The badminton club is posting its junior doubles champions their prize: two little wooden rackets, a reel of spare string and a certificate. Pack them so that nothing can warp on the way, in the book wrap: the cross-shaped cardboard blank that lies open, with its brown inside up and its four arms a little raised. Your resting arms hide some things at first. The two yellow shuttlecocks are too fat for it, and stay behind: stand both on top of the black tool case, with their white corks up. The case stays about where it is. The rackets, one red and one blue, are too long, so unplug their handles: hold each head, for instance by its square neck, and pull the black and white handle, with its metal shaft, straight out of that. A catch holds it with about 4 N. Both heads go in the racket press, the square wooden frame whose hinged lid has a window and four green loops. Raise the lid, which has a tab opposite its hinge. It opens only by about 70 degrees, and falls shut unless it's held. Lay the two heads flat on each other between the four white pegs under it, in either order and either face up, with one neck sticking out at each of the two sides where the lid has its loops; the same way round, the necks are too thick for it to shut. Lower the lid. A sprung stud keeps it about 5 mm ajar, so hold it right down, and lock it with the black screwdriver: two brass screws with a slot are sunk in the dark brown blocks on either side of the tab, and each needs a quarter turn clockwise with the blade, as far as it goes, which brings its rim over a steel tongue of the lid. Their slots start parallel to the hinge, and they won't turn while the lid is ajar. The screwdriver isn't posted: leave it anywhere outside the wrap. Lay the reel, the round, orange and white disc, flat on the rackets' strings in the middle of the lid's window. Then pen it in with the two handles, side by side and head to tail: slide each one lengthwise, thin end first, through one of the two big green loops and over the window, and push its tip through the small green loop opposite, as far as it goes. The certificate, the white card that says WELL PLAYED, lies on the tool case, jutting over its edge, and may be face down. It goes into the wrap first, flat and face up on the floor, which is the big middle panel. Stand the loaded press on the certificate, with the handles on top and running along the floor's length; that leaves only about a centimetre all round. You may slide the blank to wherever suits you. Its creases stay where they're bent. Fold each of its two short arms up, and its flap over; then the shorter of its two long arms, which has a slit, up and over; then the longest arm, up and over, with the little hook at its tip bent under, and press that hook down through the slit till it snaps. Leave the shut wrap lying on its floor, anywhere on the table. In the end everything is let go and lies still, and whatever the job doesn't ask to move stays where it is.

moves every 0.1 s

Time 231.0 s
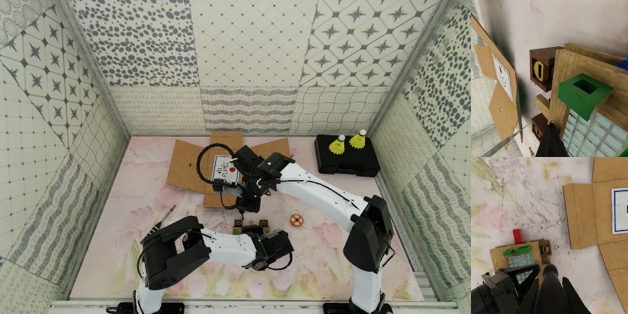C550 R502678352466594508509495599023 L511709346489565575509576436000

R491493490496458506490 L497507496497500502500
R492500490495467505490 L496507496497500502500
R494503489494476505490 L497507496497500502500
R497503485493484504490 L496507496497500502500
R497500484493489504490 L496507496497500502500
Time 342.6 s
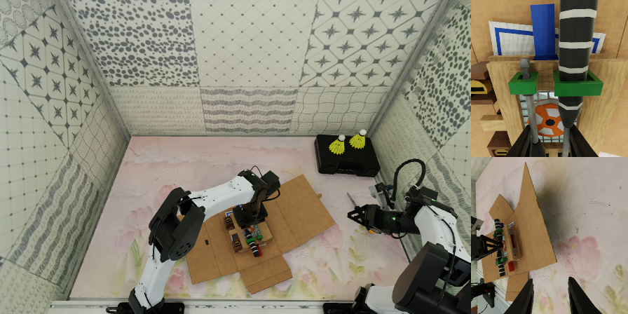C550 R592684345442568544576565499035 L510706348499600499594501534037

L500505501501500500500
L499505501
L499503501
L499503501
L499503501
L499503501
L499503501
L499503500
L499503500
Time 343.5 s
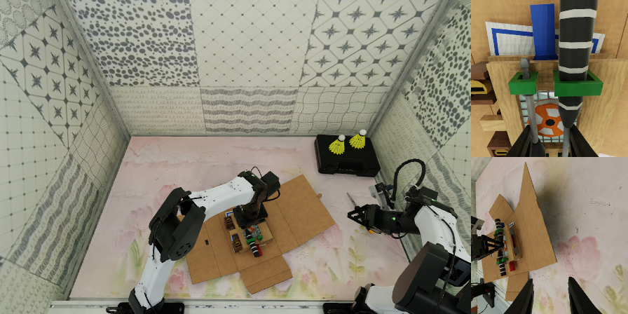C550 R592684345442568544576565499035 L511707349500600500594500534037

L499502501
L499502501
L499502501
L499502501
L498502500
L498502500
L498502499
R499500500500500500464 L498502499500500500516
R499500500500500500464 L499502499500500500516
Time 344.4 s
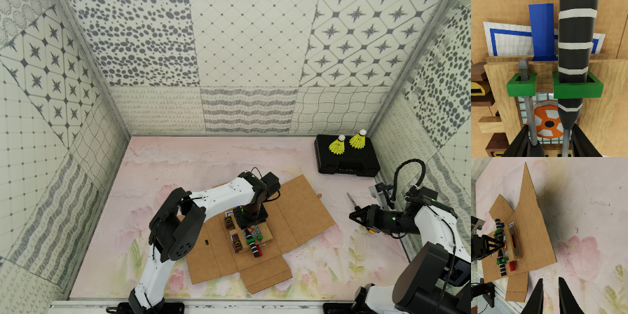C550 R592684345442568544576565499008 L511708349500600500594500534046

R500500500500500500484 L499500499500500500511
L500497500
L500497500
L500497500
L500497500
L500497500
L500481500
L499466500
L500452500
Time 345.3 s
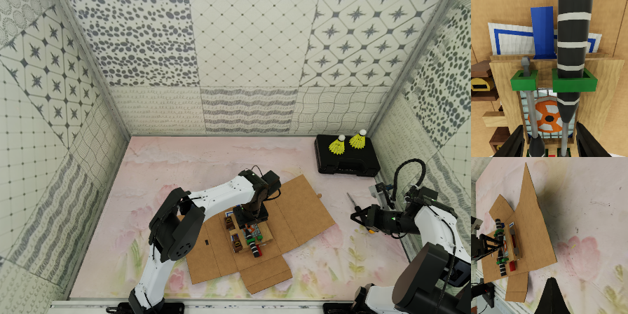C550 R592684345442568544576565499000 L511704349500600500594500534052

L499446499
R496492487493494495500 L498445493494516495500
R493484473487487490500 L498446488488532491500
R485486468485477482500 L491463504486542483500
R479494465484470477500 L481479525486544476500
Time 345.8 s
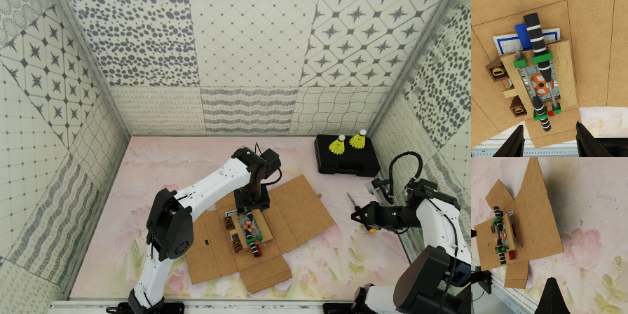C550 R589680342443576532581558507000 L511685352511599494599490510052

R473506462484466473500 L473500540489544472500
R474511461486466470500 L476510545492544467500
R477511463492466468500 L484514543499544463500
R479510467497467466500 L490511543505544459500
R479510469503469466500 L490507545514540456500
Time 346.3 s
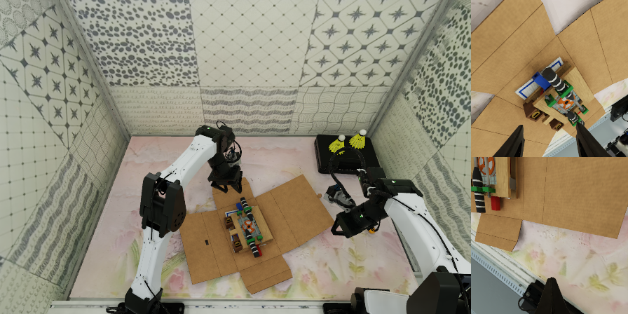C550 R571682329463593499582533548000 L496689373538590479585457470052

R478512471506470466500 L490504548520537455500
R478513473511471468500 L489504551528533455500
R477512479517471471500 L492503558535530455500
R473511483523471475500 L488512557535523462500
R470509485527471479500 L484519556534516467500
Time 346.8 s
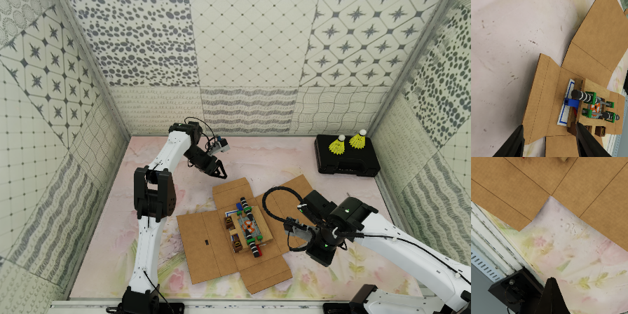C550 R554686314494600502548501588000 L486694394568572486547443433052

R465507487531470484500 L489529535522510476500
R461506488534469488500 L495534517512507482500
R454506488536469495500 L504525505505505487500
R446505487537469501500 L509514502503504490500
R449511481533470506500 L510505503503503491500
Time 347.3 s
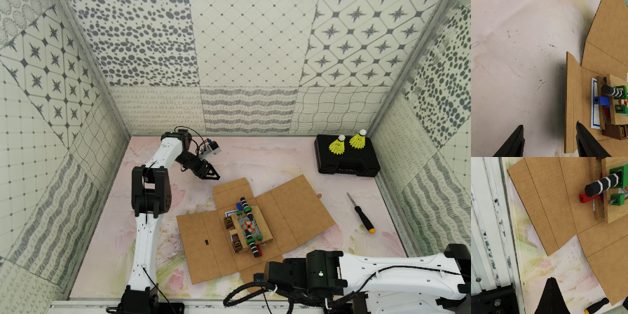C550 R538690301495595529498470596000 L480704400575566490537446424052

R452518475529471509500 L509501502502502492500
R475528485522480504500 L509501502501502492500
R492534497517488499500 L508502501501501493500
R498521509513496499500 L507502501501501494500
R496508511511499501500 L506500501501501495500
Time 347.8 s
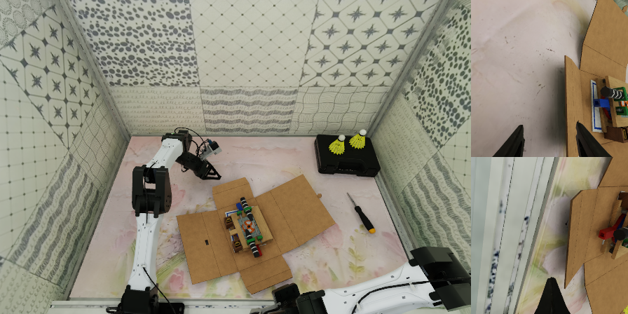C550 R531703291486589544469454583000 L481704400577563490534446423052

R492497510509500504500 L504500500500501497500
R493495509508500503500 L502501499
R496496509507501502500
R498496509507501501500 L501497500
R498497508506501501500 L500496500
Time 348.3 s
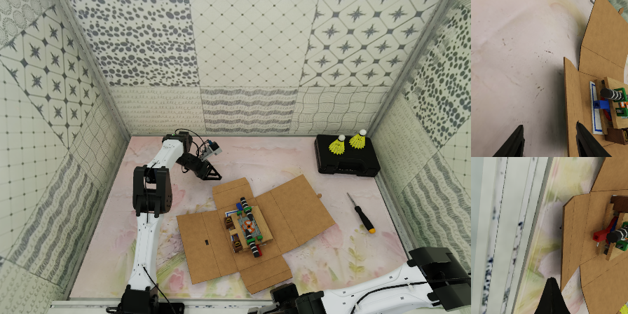C550 R530702293483587547471450581000 L482705400579560490532445423052

R499497506505500501500 L500497500
R499498504503500500500 L500498500
R500499502
hold
hold
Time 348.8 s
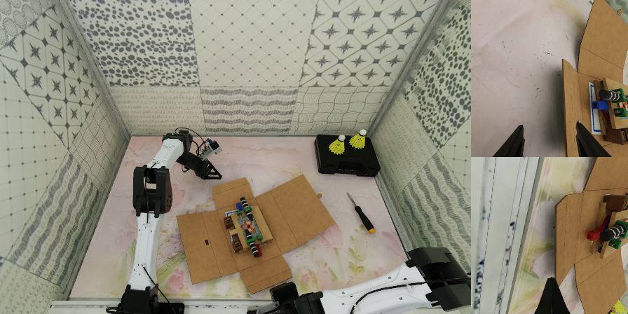C550 R529702294483585550471447579000 L483704400579560490531445422052

hold
hold
hold
L499501500500499501460
L499501500500499500460
L499501500500499500466
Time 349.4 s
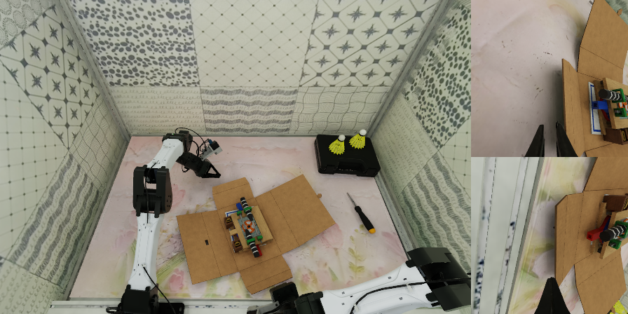C550 R529702294483585550471447579000 L483704400579560490532445423008

L500501499500500500488
hold
hold
hold
hold
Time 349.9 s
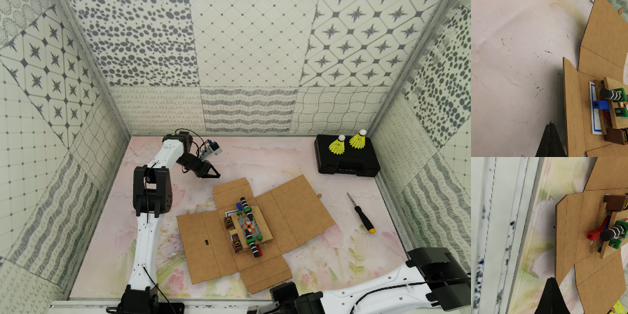C550 R529702294483585551471447579000 L483705400579560489532445423000

L500497501
L500497501
R499506500 L500497501
R499512501 L500497501
R498522503 L500503499
R499528503500499501500 L501507498
R499524503 L501508498
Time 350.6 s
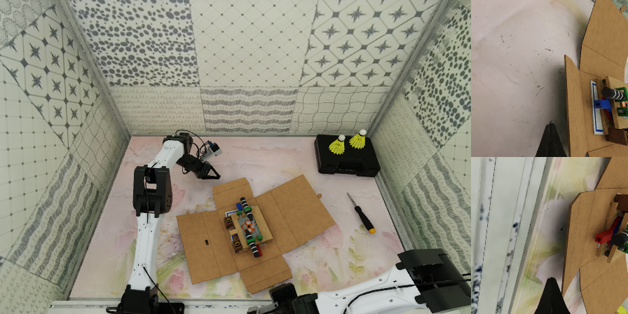C550 R530708295485585551468447579000 L482707399579560489532444423000

R497517502499499503500 L501509498501499500500
R494511502499500504500 L502508499
R496511502499500503500 L503508498
R498511501 L503504501503500500500
R500510501 L503499503504500500500
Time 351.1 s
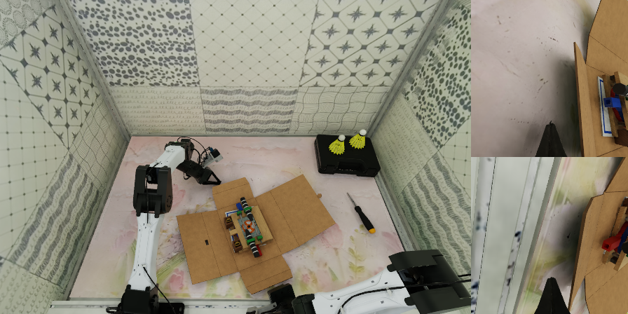C550 R529711295483584551469447579000 L483713397579560488532443425000

R500507501 L502498503504500500500
R500505501 L501501500
R501504501 L501502499
R502504501 L501500500
R502504501 L502496502503499500500
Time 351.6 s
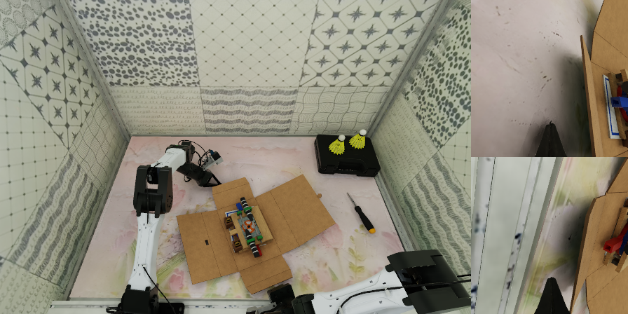C550 R529712295482585550469447579000 L483716397579560489532443425000

R502503500 L501493503503499500500
R501502500 L501492503503500500500
L501491503503500500500
L501491502
L501492502
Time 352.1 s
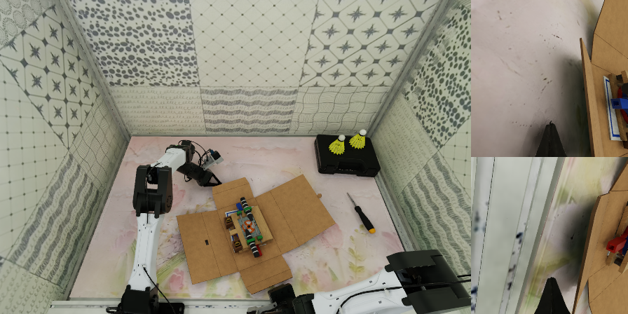C550 R529713295482585550469447579000 L484715397579560490533444424000

L500495501
hold
L499504498
L499504498
L500503499
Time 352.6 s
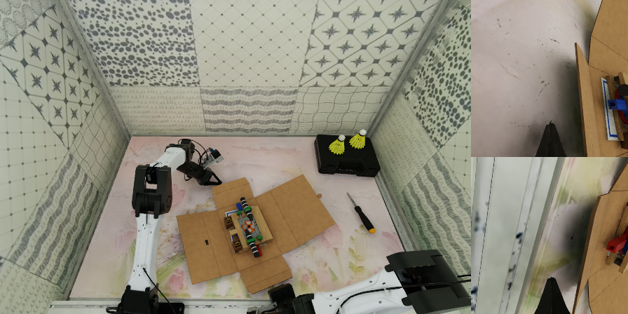C550 R529713295482585550469447579000 L484713397579560491532445423000

L500502500
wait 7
R500501507500499497500 L503502493
R500502515501497495500 L506502487499499500500
R496492518500497495500 L508492482
R492482517500496497500 L510475485
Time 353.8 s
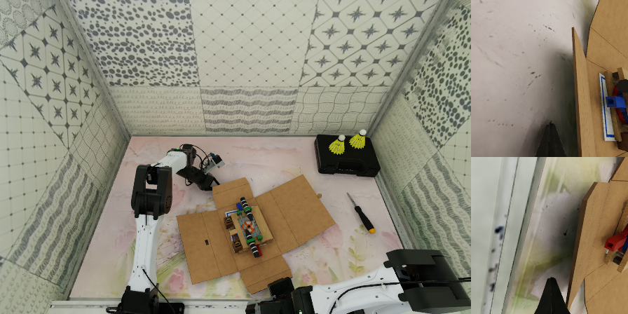C550 R530713300487585550468448579000 L485715392579560488533442426000

R485472515499495500500 L509464490506499499500
R482464516498495502500 L509459490507499499500
R480461521498496503500 L511461485507499499500
R480462525498496503500 L512465482506500500500
R479465528499498504500 L513470475504500500500
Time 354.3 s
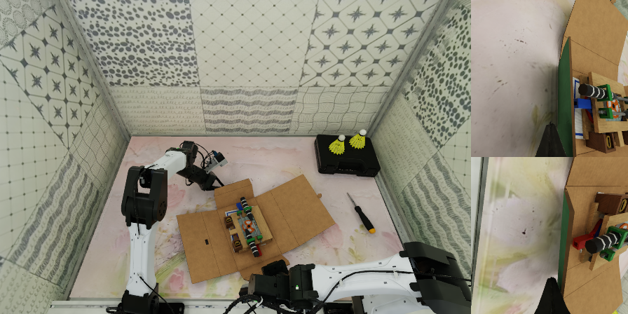C550 R525703309486587547468451581000 L488703385578562492534447422000

R479467530500499505500 L512474472503501500500
R482474522501498504500 L509481478
R483480520502498504500 L508486482501500499500
R484485518502498503500 L507492483499500499500
R484487521502500503500 L507496479498501500500
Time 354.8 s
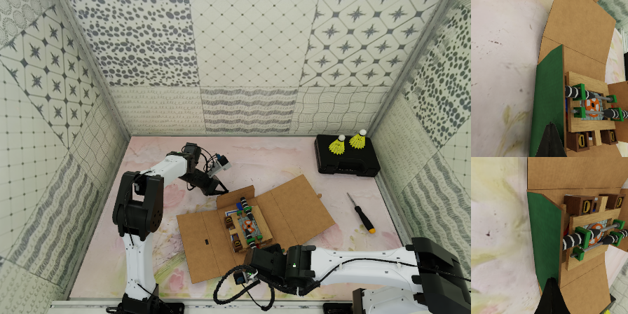C550 R522697317484587547470451581000 L492698376578562492533448422000

R482487523502500504500 L508496477497501500500
R483489521502500504500 L507497479
R483491518501499504500 L507498477496502500500
R484494516501499504500 L507500477495502500500
R485496516500500504500 L507501477495502500500
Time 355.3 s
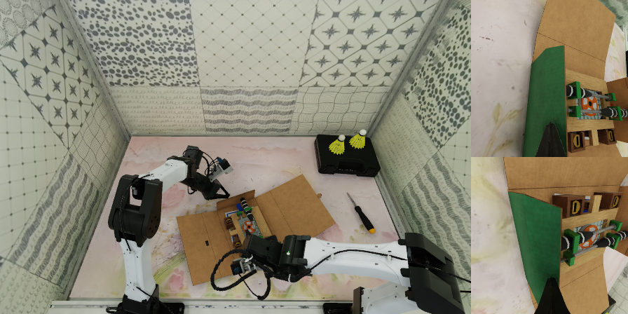C550 R520697322486588545469453583000 L493698373577564494535450420000

R487499513500500503500 L507504476495502501500
R489501511499500501500 L506506476495502502500
R492504508498499500500 L504509479496501503500
R494505505497499500500 L501513482497500504500
R496507502497499499500 L498515486498500505500
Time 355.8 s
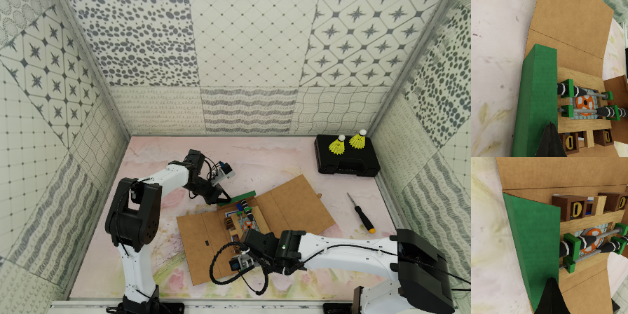C550 R520699324487590541469457585000 L494698369577564494534452419000

R498509499496499498500 L497519488499499506500
R500512497495499497500 L496522488498499507500
R502513496495498496500 L495523489498499508500
R503511495495498496500 L494521490497499507500
R504512493494498496500 L493520492498499507500
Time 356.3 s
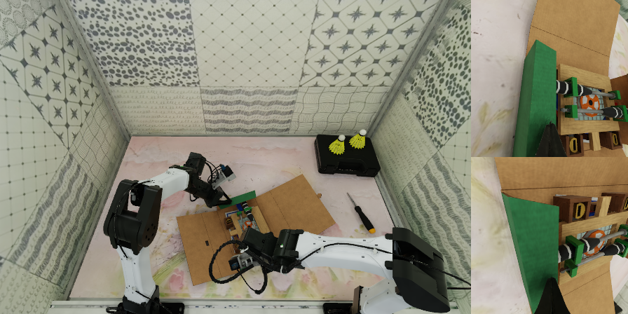C550 R519701325488591540469458585000 L494701368575566497536455418000

R505514492494498495500 L492520493498498507500
R505514492494498495500 L491520493498498508500
R506515491493498494500 L491521494498498508500
R507515489493498494500 L490521495498498508500
R507514489493498495500 L490521495498498508500
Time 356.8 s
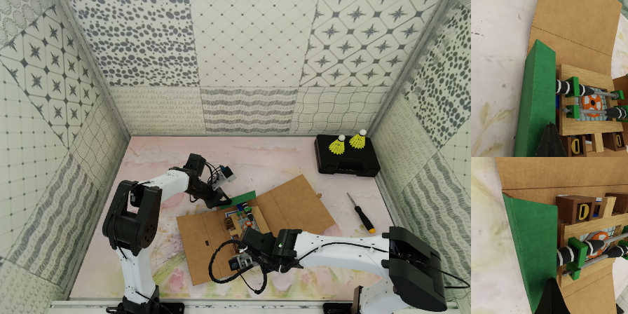C550 R519702325488591539468459585000 L494701368575566499536457417000

R507513490493498495500 L490521494497498508500
R507513490493498495500 L490521494497498508500
R507513490493498495500 L490521494496498508500
R507513489493498495500 L490521494496498508500
R507513490493498495500 L490521494496498508500
R507513490493498495500 L490521494496498508500
R507513490493498495500 L490521494496498508500
R512510491494499493500 L493515491495499506500
R516507493496500492500 L496510488494500503500
R522495487493500489500 L494499483493502503500
R528483482491500487500 L493489478493505503500
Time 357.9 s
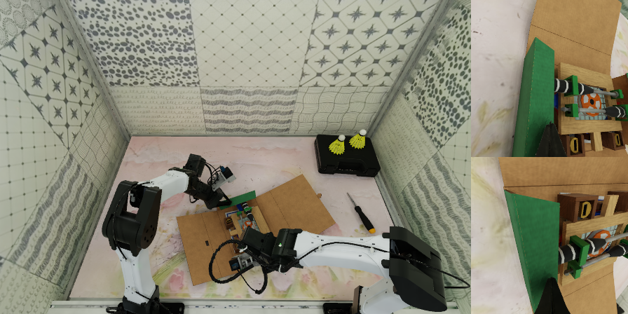C550 R520702325490592539468460586000 L494701367575566498536457417000

R523462484486503493500 L475476477495505503500
R511441491483506503500 L459463483500504502500
R518443510479518510500 L442459488503501502500
R533459522474527510500 L431464487502499502500
R549480526469533507500 L428475481499499503500
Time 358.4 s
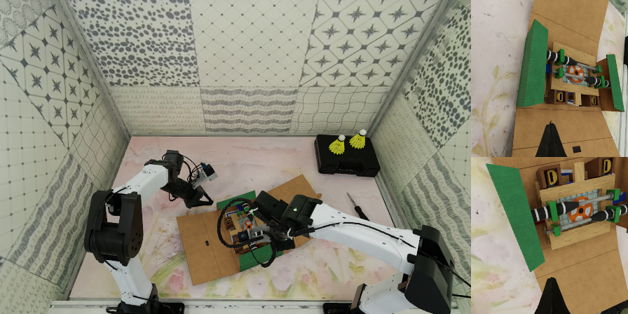C550 R530685331492598520488479597000 L476691362572569497539455419000

R550489523466534508500 L429483476496499504500
R543490522467534513500 L430489472496497505500
R538490523468534516500 L431492468495496506500
R536489524471535519500 L434498459494495507500
R532487526473535522500 L438506451491494508500
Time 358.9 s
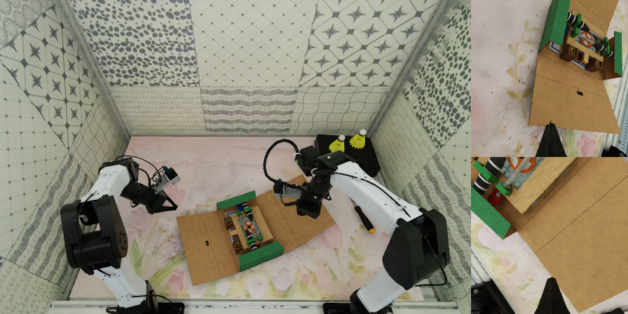C550 R551683347483598494536511593000 L449688356568573502550455426000

R531486528476536525500 L442516450489489508500
R530485531478537527500 L444521455489484508500
R530484536482538529500 L468529460489480506500
R530484541485539530500 L492534463489478504500
R536492542491536527500 L528535466491485502500
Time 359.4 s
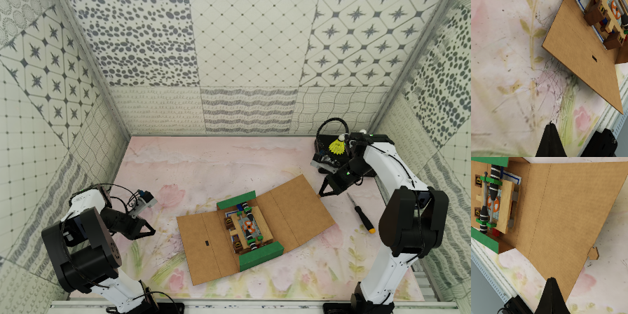C550 R573682366449586494571546554000 L433699336561579506570449450000

R541500543495534524500 L549533473493492501500
R527513525494524519500 L552526477495500500500
R512522512493516515500 L546519479496503499500
R497515503495507511500 L525510491
R490507500496503509500 L512503499500497498500
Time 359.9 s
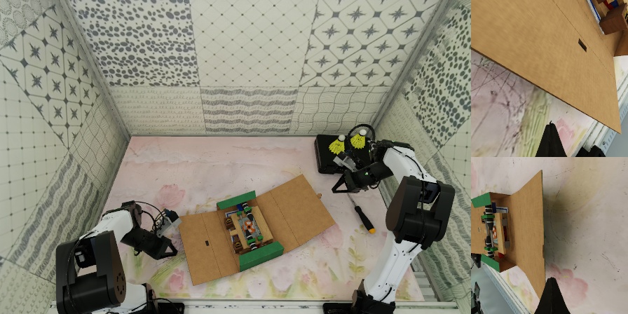C550 R585689372436577503574561528000 L450708325559581497569447451000

R491499503499501506500 L504499505501496497500
R491497502500501506500 L503499503500497497500
R491497501499501505500 L503498501500498497500
R491497501499501505500 L503498500500498497500
R493498500499500504500 L503498499499498497500
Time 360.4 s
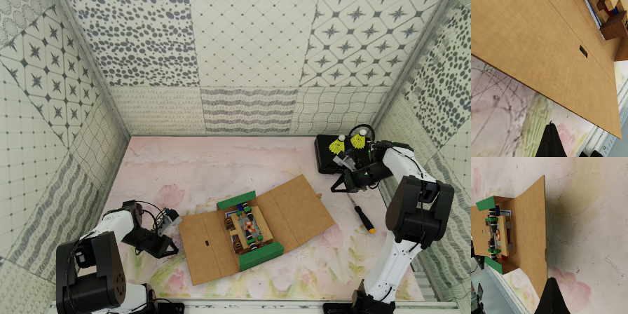C550 R584688373434575505573563528000 L450708326560580499570447452000

R495499500499500503500 L502499499
R497500499
R498500499
hold
hold
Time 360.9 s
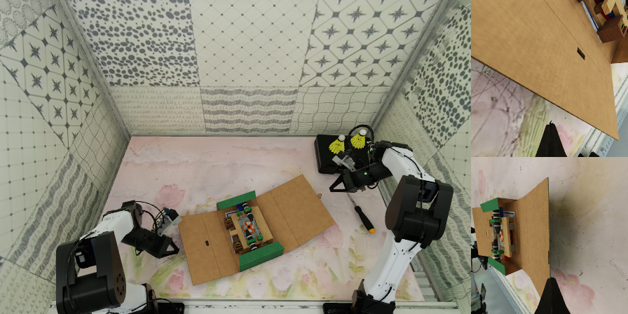C550 R583688373432573505571564527000 L451708326561579500570446453000

hold
hold
hold
hold
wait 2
L502509507500497501500
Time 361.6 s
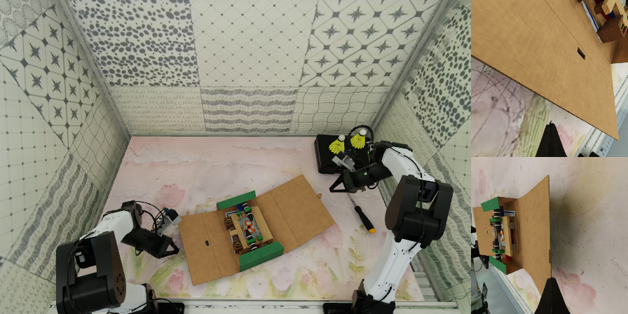C550 R583688372432573504571565527000 L451708326561579500570446453000

L504517515501493501500
L515517504495495500500
L524511493490498499500
L521504492492500499500
L516486502496498501500
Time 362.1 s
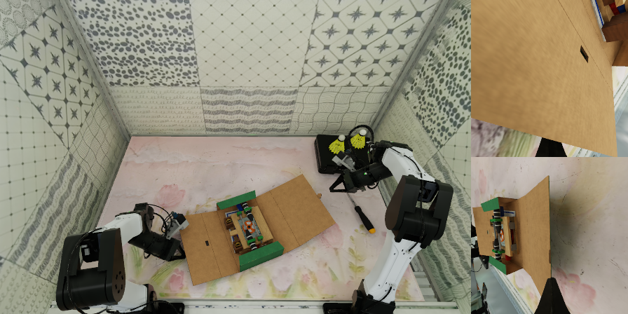C550 R583688373432573504571565527000 L456712323562579493571441460000

L512471512500496502500
L516457520503496504500
L520450525505497505500
L525452525504497505500
L527456524503497505500
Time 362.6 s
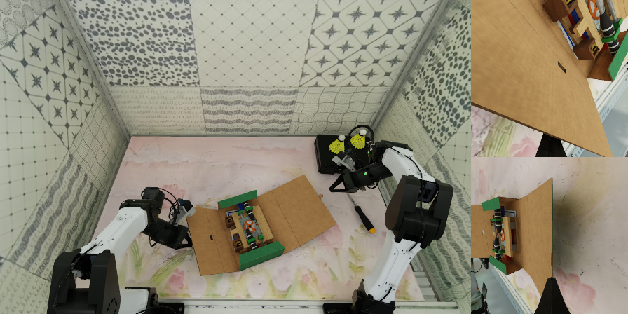C550 R583688373432573504571565527000 L465697329559581495573444461000

L531461525503497505500
L534463528504497505500
L537469529504497505500
L537475529504497505500
L530483526504496504500
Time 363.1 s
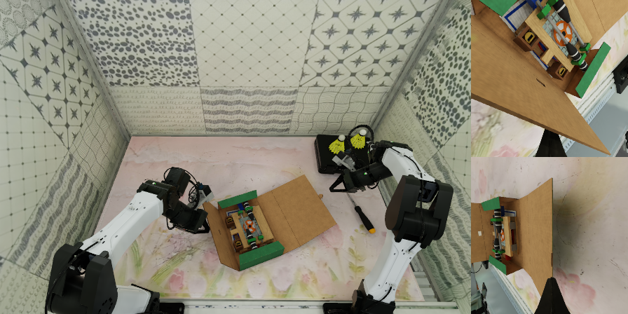C550 R583688373432573504571565527000 L479686335555583494575447460000

L532487527505496504500
L536488529506497504500
L534489529507498503500
L536493531508499503500
L538498532509499503500
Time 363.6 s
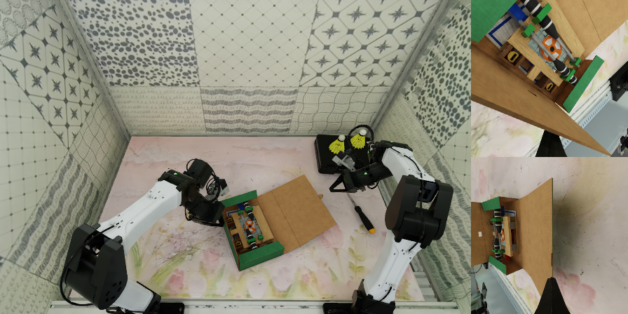C550 R583688373432573504571565527000 L490684339550586491578451462000

L537499532509499502500
L538506531509500502500
L538512530508500503500
L534512528508500503500
L529516524507500503500
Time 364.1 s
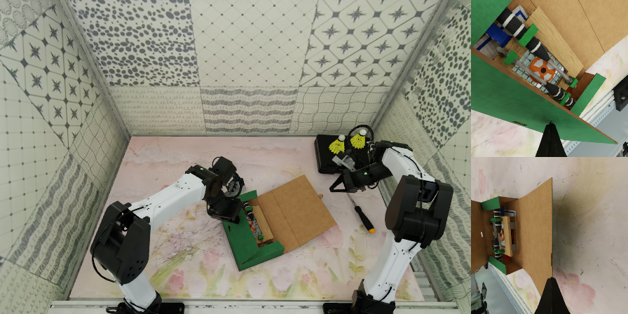C550 R583688373432573504571565527000 L502690344545589489580454461000

L522517520507500503500
L519518519507500503500
L517518517506500503500
L514514516506500503500
L511511514506500503500
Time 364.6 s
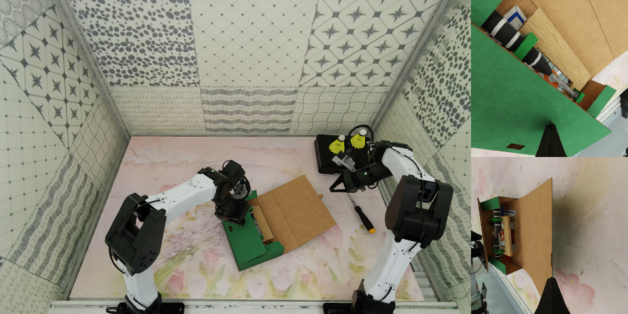C550 R583688373432573504571565527000 L505696345542590487581456462000

L509510513507500502500
L508510513507501502500
L508512512506501502500
L508514512506501503500
L508514512506501503500
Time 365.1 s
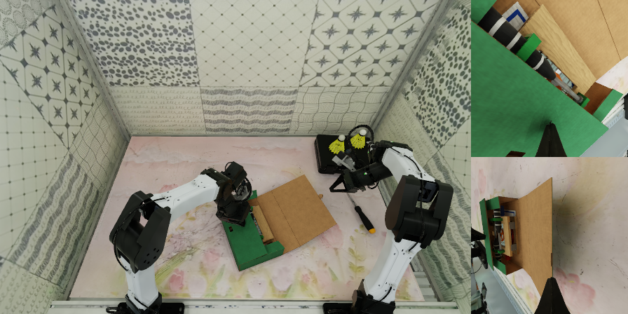C550 R583688373432573504571565527000 L506699345540590486582458462000

L507511511506501503500
L507508511506500502500
L507506511506500502500
L507506511507500501500
L507506511507501501500
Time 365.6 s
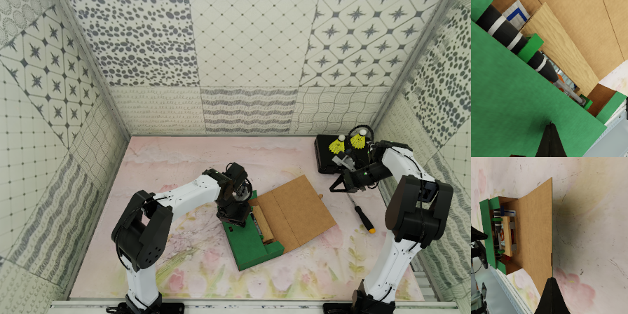C550 R583688373432573504571565527000 L506700346539591486583458462000

L506506511507501501500
L505505509505500501500
L503504507504500501500
L503504507503500501500
L502504507503500501500
R500500500500500500524 L502504506503500501500
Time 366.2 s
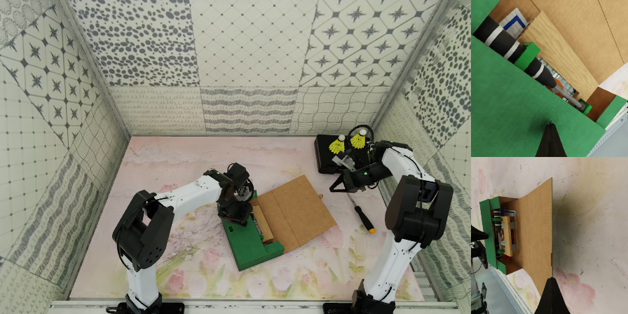C550 R583688373432573504571565527003 L507701346540591488582459461000

R500500500500500500524 L502504507503500501500
R500500500500500500517 L502504507503500501500
L502504506503500501500
L502504506503500501500
L502504506503500501500
R496507504502501499500 L502504506503500501500
R493513507503502498500 L502504507503500501500
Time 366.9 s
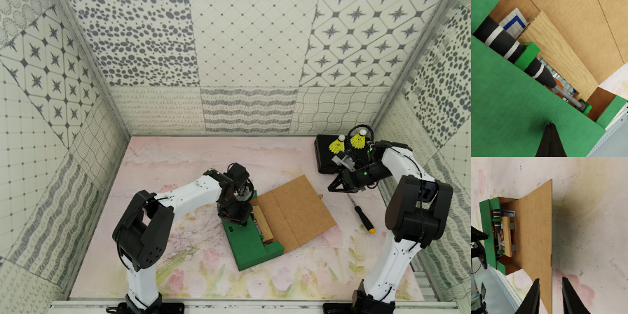C550 R583689373432574505572564528023 L507701346540591488582459461000

R494513507503503498500 L502504507503500501500
R493513502501503499500 L502504507503500501500
R493509500 L502504507503500501500
R492508498500502499500 L502504507503500501500
R492505498 L502504507503500501500
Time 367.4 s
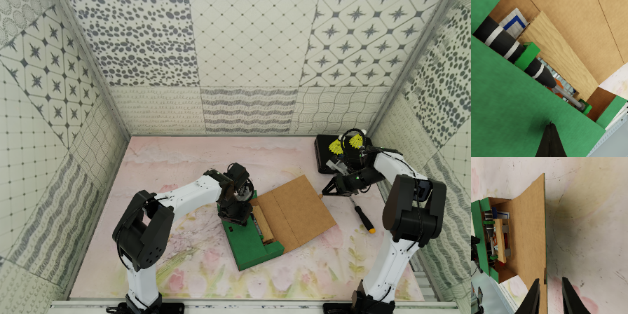C550 R579695373433574504572564527023 L507701346540591488582459461000

R493502498 L502504506503500501500
R496500498 L502504506503500501500
R497499498501501500500 L502504506503500501500
R496497500 L502504507503500501500
R494499499 L502504507503500501500
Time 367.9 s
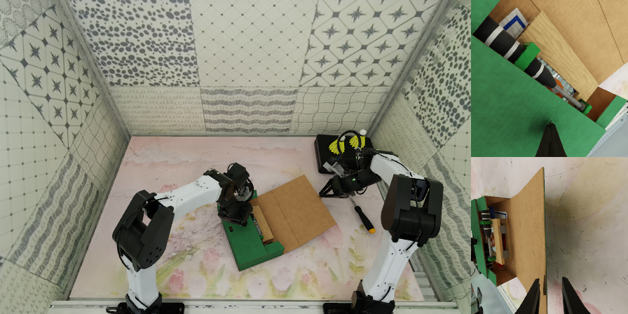C550 R578697373433574504572564526023 L507701346540591488582459461000

R495498498 L502504507503500501500
R497498498 L502504507503500501500
R499495499 L502504506503500501500
R499495499 L502504507503500501500
R499495499 L502504506503500501500
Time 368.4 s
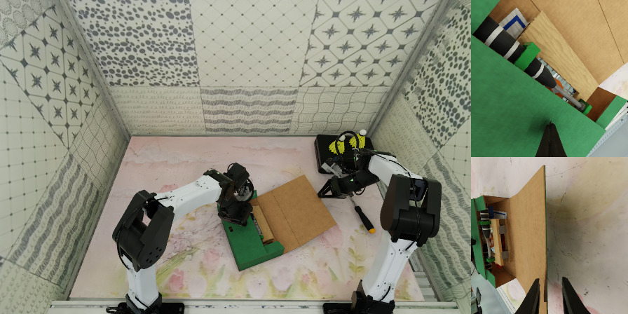C550 R577699373433574503572564527023 L507701346540591488582459461000

R499495498 L502504506503500501500
R499493499 L502504506503500501500
R500493500 L502504507503500501500
R500495501 L502504507503500501500
L502504507503500501500
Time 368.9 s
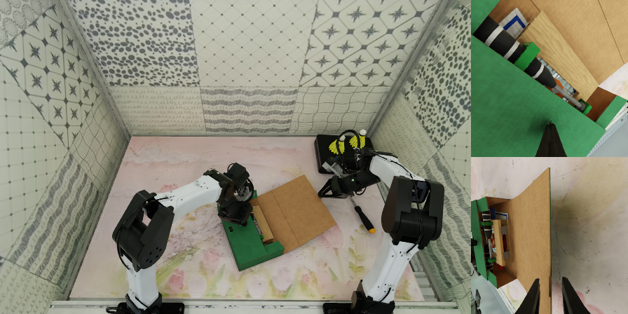C550 R577697372433574505573563527023 L507701346540591488582459461000

L502504507503500501500
L502504506503500501500
L502504507503500501500
L502504506503500501500
R499500500500500500477 L502504507503500501500
R499500500500500500477 L502504506503500501500
R500500500499500500491 L502504506503500501500
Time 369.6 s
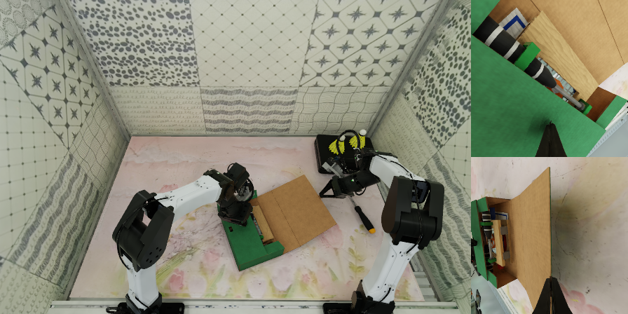C550 R577697372433574505573563527002 L507701346540591488582459461000

L502504507503500501500
L502504507503500501500
L502504507503500501500
L502504507503500501500
L502504506503500501500
L502504506503500501500
L502504507503500501500
L502504506503500501500
L502504506503500501500
L502504506503500501500
L502504506503500501500
L502504506503500501500
R506506504502502491498 L502504506503500501500
